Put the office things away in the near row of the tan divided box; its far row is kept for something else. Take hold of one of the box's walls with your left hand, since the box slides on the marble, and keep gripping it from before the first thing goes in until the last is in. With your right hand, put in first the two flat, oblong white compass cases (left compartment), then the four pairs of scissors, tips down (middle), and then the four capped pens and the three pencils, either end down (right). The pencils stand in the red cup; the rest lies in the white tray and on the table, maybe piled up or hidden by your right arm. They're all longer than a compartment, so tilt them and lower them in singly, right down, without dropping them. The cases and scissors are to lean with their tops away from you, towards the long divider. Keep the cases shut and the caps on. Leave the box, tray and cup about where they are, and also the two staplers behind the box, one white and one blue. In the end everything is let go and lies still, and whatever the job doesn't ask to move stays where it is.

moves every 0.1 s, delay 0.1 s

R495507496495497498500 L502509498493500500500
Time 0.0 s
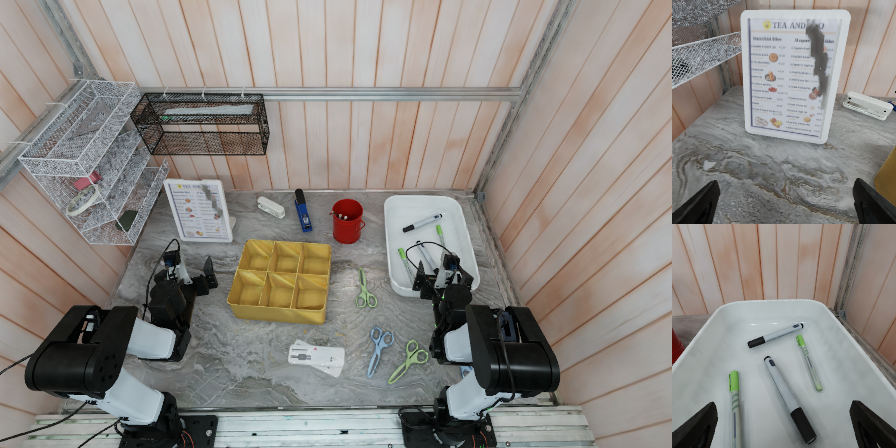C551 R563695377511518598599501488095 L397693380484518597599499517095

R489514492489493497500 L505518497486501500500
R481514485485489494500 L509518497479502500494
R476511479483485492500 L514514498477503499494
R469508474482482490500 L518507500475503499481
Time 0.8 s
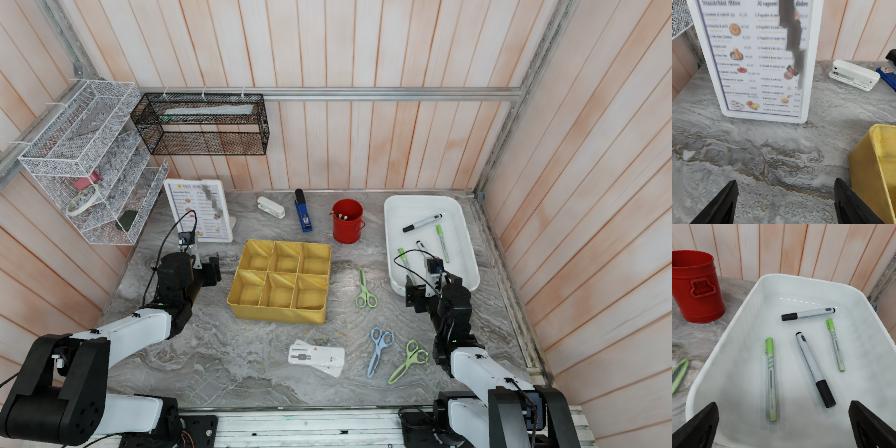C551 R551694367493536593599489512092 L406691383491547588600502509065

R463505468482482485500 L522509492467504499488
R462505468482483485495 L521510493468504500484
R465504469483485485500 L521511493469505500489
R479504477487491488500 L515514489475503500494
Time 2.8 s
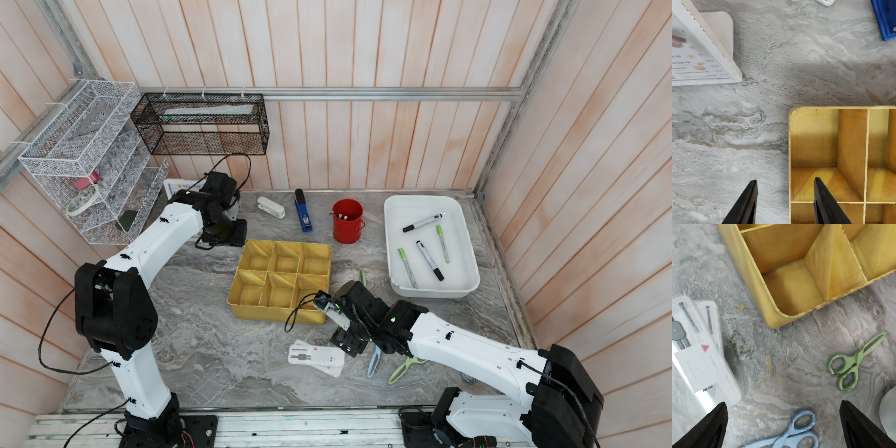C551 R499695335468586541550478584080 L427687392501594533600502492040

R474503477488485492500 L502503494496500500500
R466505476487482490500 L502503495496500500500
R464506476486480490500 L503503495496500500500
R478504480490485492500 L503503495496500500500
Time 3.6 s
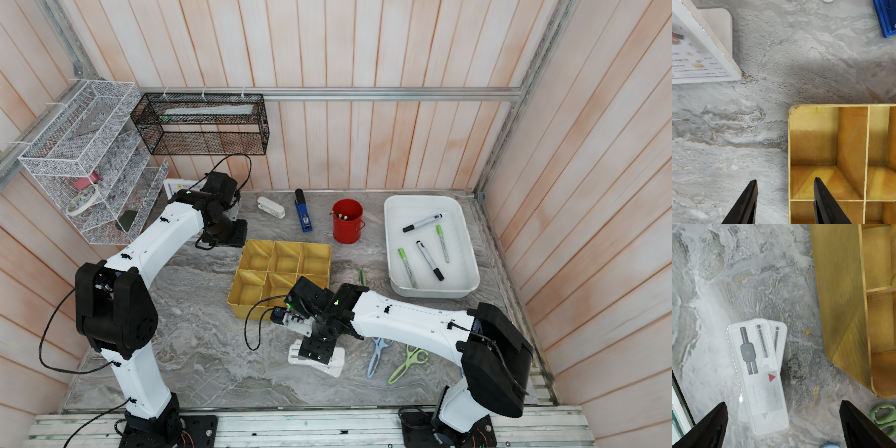C551 R482698328474595516525490596080 L427687391501595532600502492040

R492502487493491495500 L502503496497500500500
R493501488493491495500 L502503496497500500500
R490501489493491495500 L502503496497500500500
R491501489494492495500 L502503496497500500500
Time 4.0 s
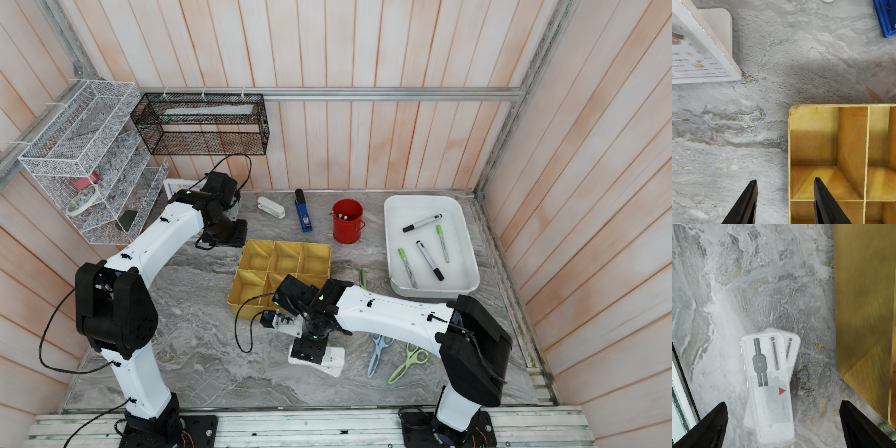C551 R478699327477597510518495598080 L427687391501595532600502492040

R494501489495493495500 L502503496497500500500
R495501489495493496500 L501502497
R495501490495493496500 L501500498
R494501490495493496500
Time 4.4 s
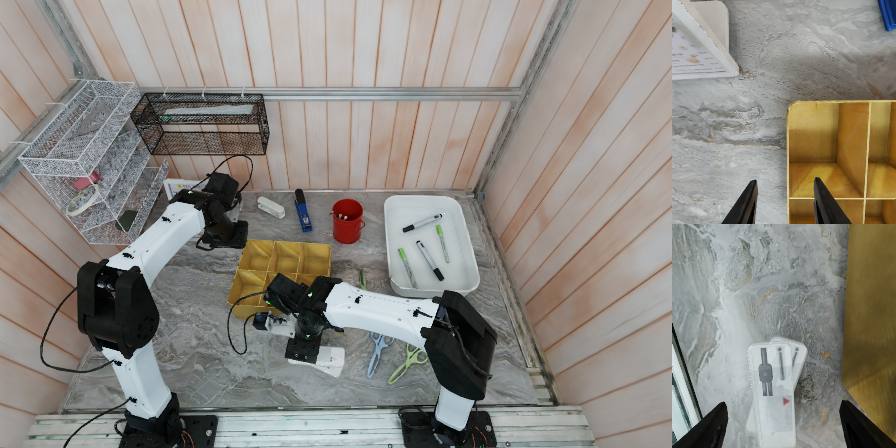C551 R475700327479598506514497599080 L427688390501595530600502492040

R496500490495494496500
R499499490496495497500
R501499491496496497500
R502499491497497498500
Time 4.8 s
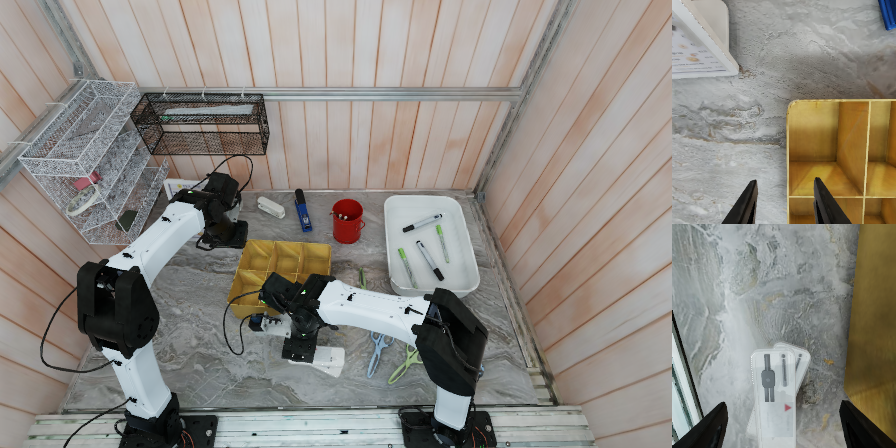C551 R473700326480598503511499599080 L427687390501595530600502492040

R501499492497497498500
R501499492497497498500
R501499492497497498500
R501499492497497498500
R501499493497497498500
R501499493498497498500
R500499494498498498500
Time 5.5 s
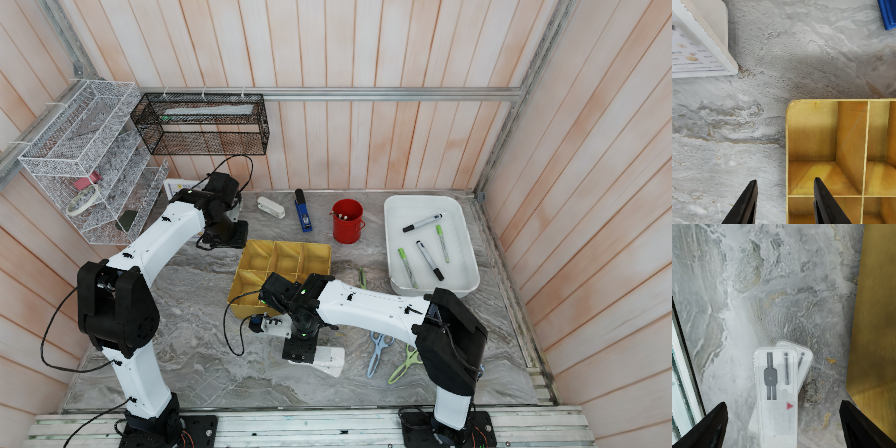C551 R473700326481598502510500600080 L427687390501595530600502492040

R501500494
R501500495
R501500495
R501500495
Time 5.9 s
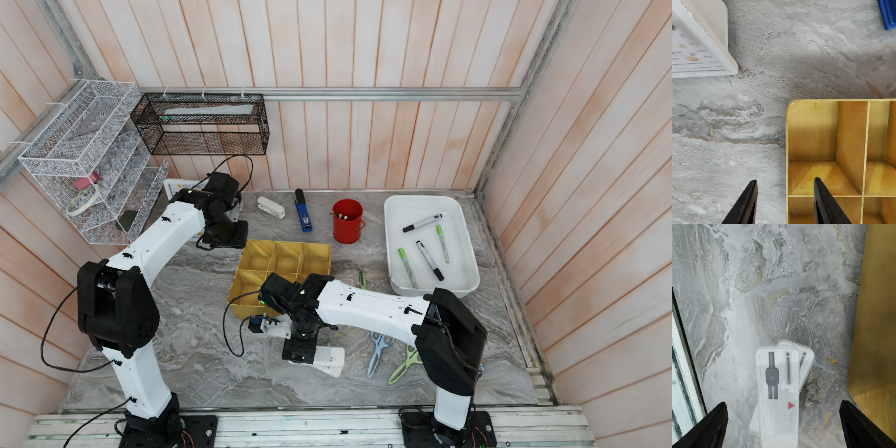C551 R473700325481598502509500600080 L427687390501595530600502492040

R501500495
R500500496
R500500497
hold
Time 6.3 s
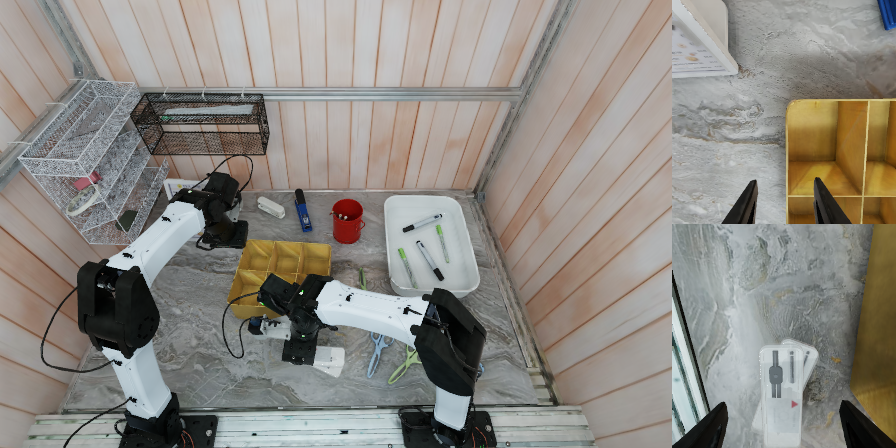C551 R474700324482598501509501600080 L427687390501595530600502492040

hold
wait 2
R496508500500500502491 L500509503499500499500
R492516501501499503491 L501517505497499499500
R492528500500499502492 L501526508495499499500
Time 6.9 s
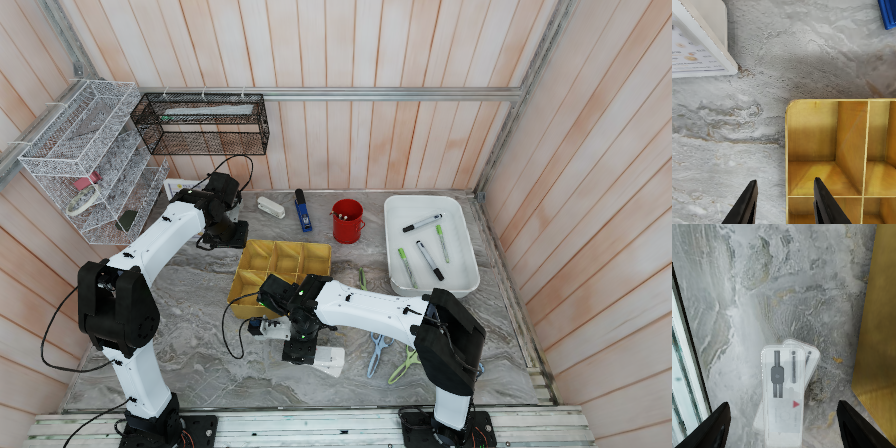C551 R473700324481598500508501600074 L427688390501596529600501492040

R495538498 L500531510495499499500
R498536497 L500529511496499499500
R499528498500500500500 L500524511497499499500
R497518500 L499518510498499499500
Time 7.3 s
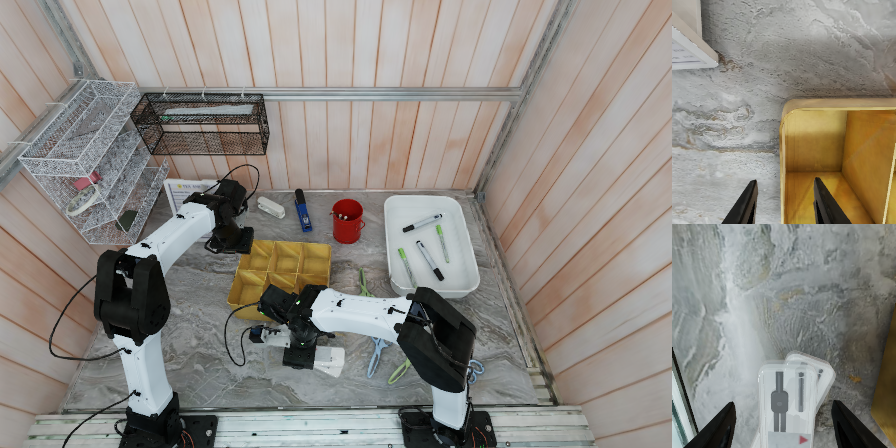C551 R473710323483599499507502600069 L428699391501598521600501491040

R498514501500500501500 L498514510499498499500
R501514499 L497512508499498499500
R504514498499500498500 L496510507
R504512498 L495507506
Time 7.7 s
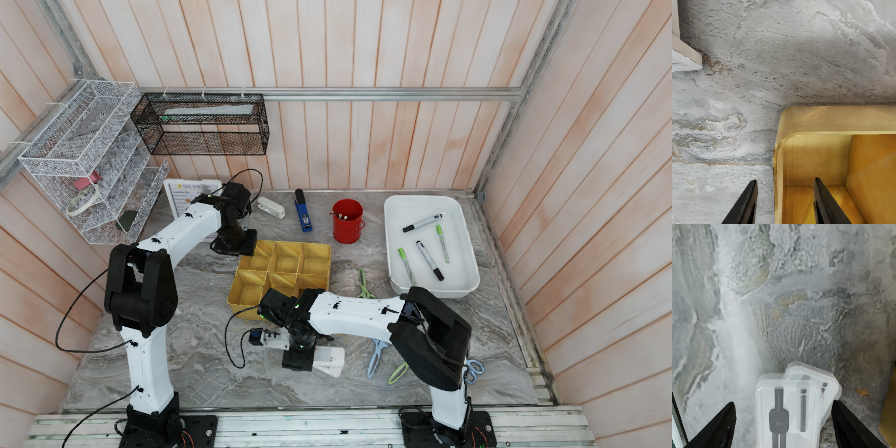C551 R472713323482598499507502600069 L429704393501598518600501491040

R503510499 L495504504
R503507499 L496502504
R503506499500501500464 L496502503500499500460
R503505499500501500464 L496502502500499500460
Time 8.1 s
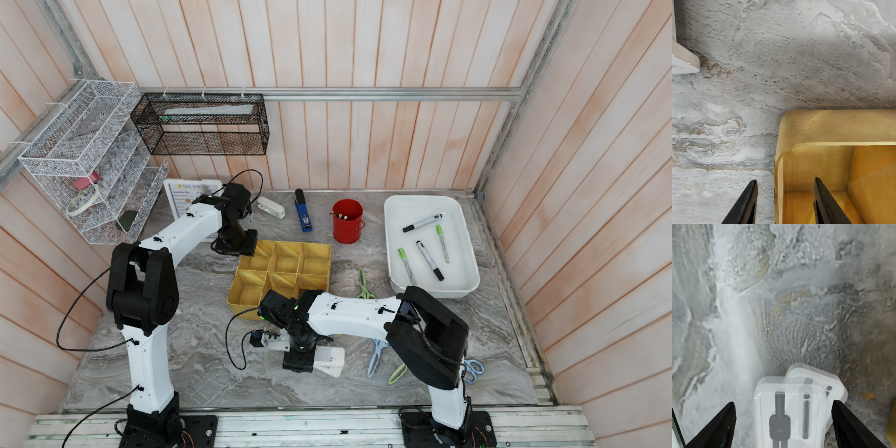C551 R472714323483599498507503600061 L429705394501598518600500492030

R503505499500500500480 L496502502500499500481
R503506499500500500487 L496502501
R503506499500501500487 L496502501
R503506499500501500487 L497502501
